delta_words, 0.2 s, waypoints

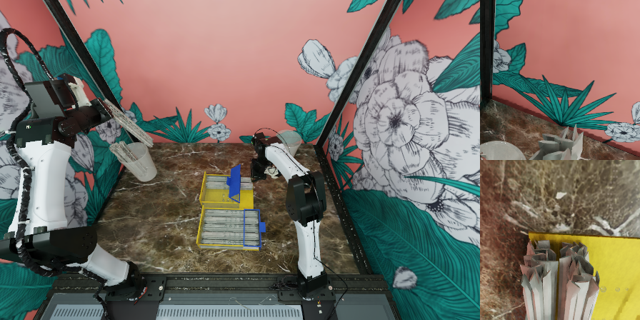R 68 708 474, -24 97 3, -2 3 -100, 25. L -449 357 517, -9 39 92, 92 -32 23, 9. Camera 799, 1 77 64, 100 -1 0

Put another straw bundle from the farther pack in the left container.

R left 5 near 7 tipnear 2 tipleft 1 open 1 L left 19 up 14 away 10 tipaway 4 cw 3 tipleft 7 close 4
